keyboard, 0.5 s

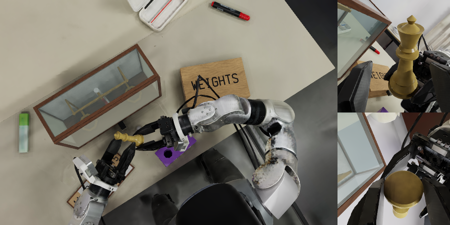R -70 758 71, -93 22 -30, 21 -36 -91, 31. L -99 741 64, 48 -9 87, 62 -67 -41, 49. Camera 952, 0 98 18, 100 0 0

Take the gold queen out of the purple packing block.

R> x6 L> d2 r1 w3 x15
